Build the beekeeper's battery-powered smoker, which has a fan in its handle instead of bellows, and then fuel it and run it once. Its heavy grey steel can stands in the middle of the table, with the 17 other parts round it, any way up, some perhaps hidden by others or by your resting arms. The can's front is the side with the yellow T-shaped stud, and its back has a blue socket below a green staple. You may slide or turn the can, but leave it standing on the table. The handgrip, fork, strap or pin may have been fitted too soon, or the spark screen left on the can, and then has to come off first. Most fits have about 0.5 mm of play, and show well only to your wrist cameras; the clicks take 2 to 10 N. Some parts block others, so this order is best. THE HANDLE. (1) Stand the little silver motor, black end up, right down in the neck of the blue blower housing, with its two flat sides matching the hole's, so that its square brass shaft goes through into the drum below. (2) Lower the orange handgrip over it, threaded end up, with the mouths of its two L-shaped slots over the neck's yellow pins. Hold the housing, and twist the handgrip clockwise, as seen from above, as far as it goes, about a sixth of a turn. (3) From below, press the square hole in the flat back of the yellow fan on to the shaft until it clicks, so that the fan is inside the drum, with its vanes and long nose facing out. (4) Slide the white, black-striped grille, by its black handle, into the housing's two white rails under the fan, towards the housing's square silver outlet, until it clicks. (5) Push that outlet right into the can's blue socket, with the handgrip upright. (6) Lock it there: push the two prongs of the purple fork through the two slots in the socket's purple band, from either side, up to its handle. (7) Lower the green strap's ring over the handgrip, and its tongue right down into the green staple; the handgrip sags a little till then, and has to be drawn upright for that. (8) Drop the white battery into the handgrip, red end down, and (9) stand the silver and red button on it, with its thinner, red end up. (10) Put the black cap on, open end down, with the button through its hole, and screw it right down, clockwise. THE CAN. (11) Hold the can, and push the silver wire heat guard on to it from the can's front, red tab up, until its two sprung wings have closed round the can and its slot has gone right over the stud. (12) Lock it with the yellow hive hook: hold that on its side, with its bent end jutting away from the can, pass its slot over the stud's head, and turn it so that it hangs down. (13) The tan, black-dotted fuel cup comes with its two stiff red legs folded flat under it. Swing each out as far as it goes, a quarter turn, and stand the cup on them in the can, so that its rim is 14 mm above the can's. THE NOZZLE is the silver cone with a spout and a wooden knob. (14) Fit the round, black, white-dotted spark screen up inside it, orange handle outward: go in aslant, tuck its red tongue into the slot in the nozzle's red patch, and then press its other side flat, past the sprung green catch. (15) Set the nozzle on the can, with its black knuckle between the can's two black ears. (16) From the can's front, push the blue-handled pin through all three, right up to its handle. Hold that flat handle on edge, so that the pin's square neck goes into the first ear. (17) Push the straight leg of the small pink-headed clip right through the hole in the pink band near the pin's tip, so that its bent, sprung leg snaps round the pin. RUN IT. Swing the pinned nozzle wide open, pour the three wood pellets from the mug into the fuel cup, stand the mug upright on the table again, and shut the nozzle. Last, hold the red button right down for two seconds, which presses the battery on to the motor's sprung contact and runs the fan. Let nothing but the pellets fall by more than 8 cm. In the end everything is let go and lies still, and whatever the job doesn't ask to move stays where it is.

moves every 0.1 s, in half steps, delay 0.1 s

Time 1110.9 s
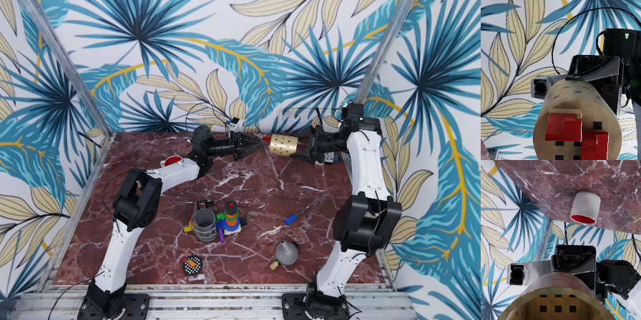C551 R543648382422554532477522405065 L520652389599486498486402485021

L490470490507502499500
L487472490507502499500
L487474490507502499500
L489482493
L491488495
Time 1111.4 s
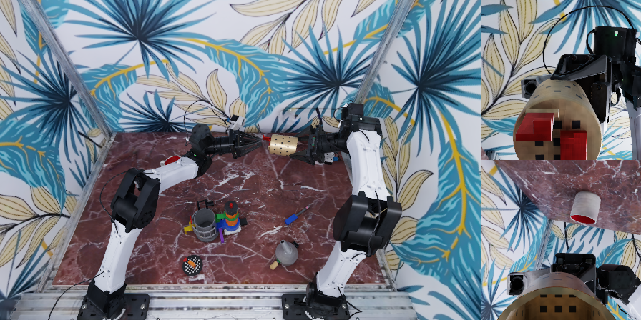C551 R543648382422554532477522405065 L519649388599485497485403482021

L491492495
L491492495
L491492495
L491492495
L491492495
L493492495
L496494498
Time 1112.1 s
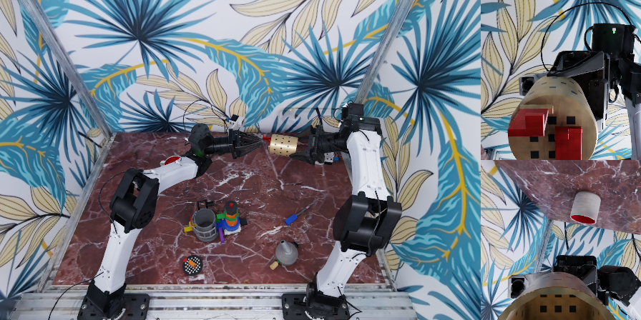C551 R543648382422554532477522405065 L519648387599485496485403481022

hold
hold
L498504501
L498504501
L498504501
L500504503
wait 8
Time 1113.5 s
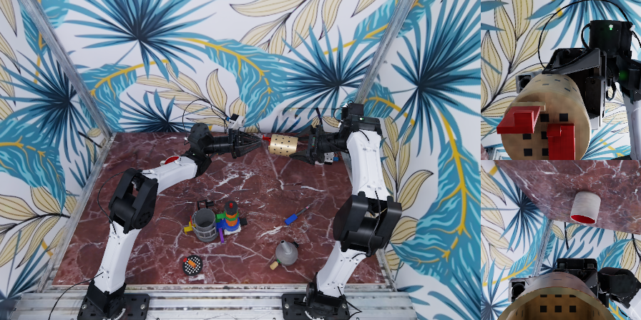C551 R543648382422554532477522405065 L519647386599485496485403481022

hold
L503500503
L507498502
L510498502
L513496503
L517494505
L518494506
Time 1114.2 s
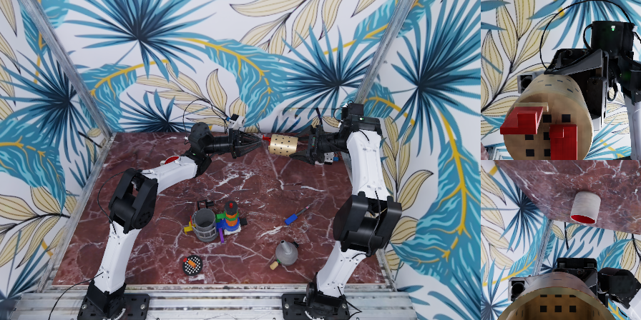C551 R543648382422554532477522405065 L519647387599486496485403481022

L519498508
L521508506
L525514505
L528518506
L526520507
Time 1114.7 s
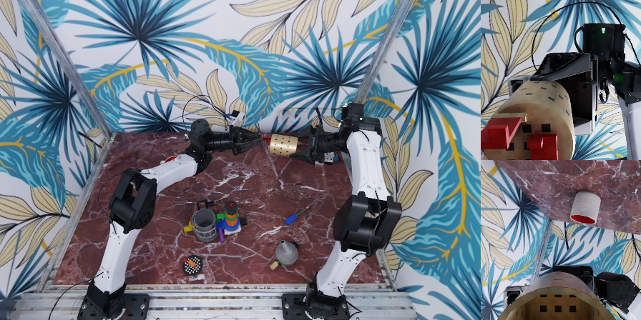C551 R543648382422554532477522405065 L519644387599485495484403479022

L522524508
L519530511496496501500
L517532512494496502500
L517532512494496502500
L518532509494498502500
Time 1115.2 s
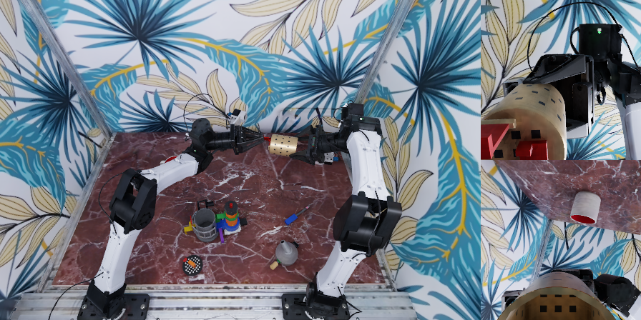C551 R543648382422554532477522405065 L520643387599485496484404478022

L518530509
L518530509
L518530509
L518530509
L518530509
L518530509
L515526506
L508518504
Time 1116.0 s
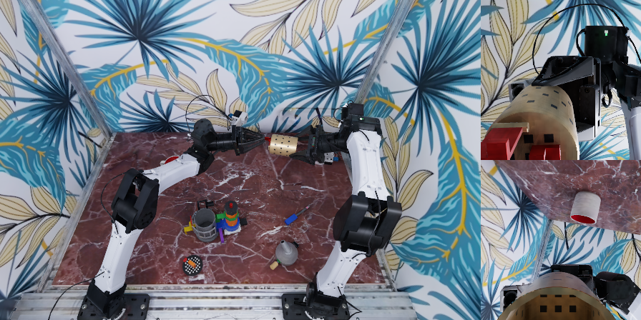C551 R543648382422554532477522405065 L521644387599485496485403479022

L503502503
L498496501
L498494501
L498496501
L498496501
L498496501
L498496501
L498496501
L498496501
L498496501
L504496499
L509496498
L515496496
L519500495
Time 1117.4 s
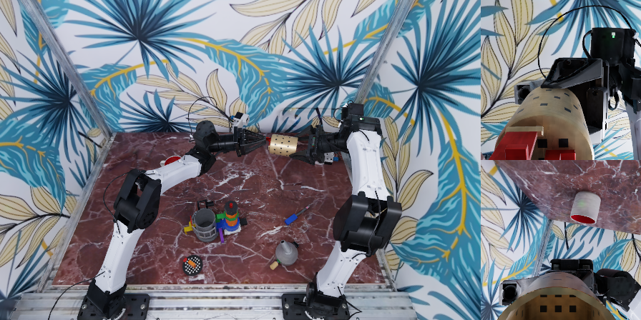C551 R543648382422554532477522405065 L523646388599485497485403481022

L517506496
L512510498
L509512498
L507512499
L506512498
L506510498
L506510498
L506510498
L506510498
L506512498
L506510498
L506510498
L506510498
L506510498
L506510498
L506510498
L504510499
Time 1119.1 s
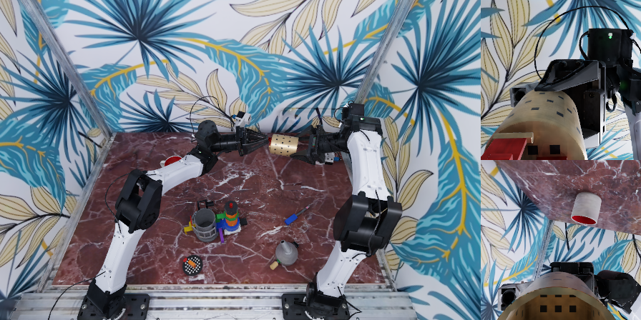C551 R544648382423555532477523405065 L524645388599485497485403479022

L504508499
hold
L494492502
L491488502
L491486502
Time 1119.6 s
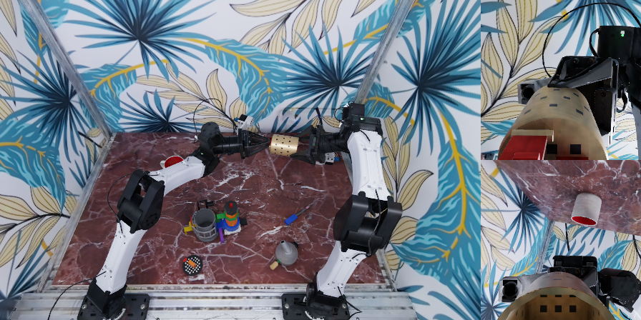C551 R544648382423555532476523405065 L526648387599486497486403482022

L491486502
L491486502
L491488502
L491488502
L491488502
L493488501
L493486501
L493488501
L493488501
L493488501
L493488501
L493488501
L493488501
L494488502
L496490501
L496490498
L496490498
L497492500
L497492500
L497490497
L497492497
L497492497
L497492500
L497490500
L496490498
L497490497
L497490497
L496490498
L496490498
L497490497
L497490497
L497490497
L497490497
L497490497
L497490497
L497490497
L497490497
L497490497
L499492496
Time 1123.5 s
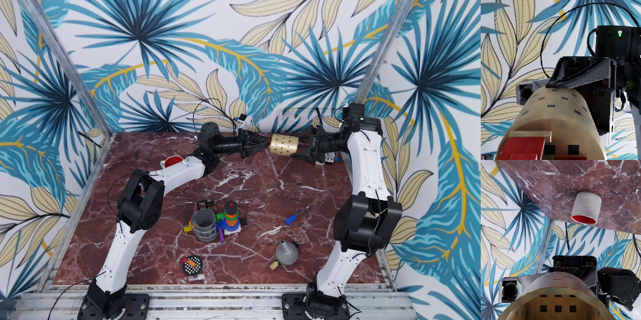C551 R544648382422554532476523405065 L526648387599486497485403481022

L499492498
L499494498
L499494498
L499494498
L499494498
L499494498
L499494498
L499494498
L499494498
L499494498
L499494498
L499494498
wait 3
